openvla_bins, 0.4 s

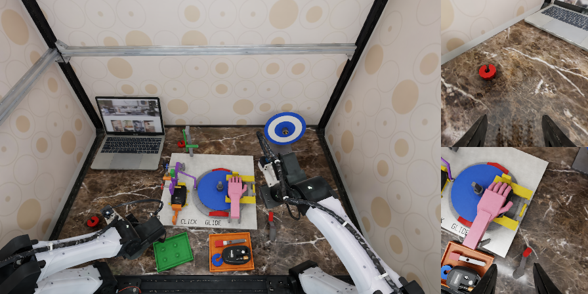R 155 149 762, -19 21 96, 93 -29 24, 42. L -359 273 824, -59 -11 80, 72 -52 46, 64. Camera 879, 0 -65 -76

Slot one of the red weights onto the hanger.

128 128 128 128 128 128 114 85 118 137 130 77 67 175
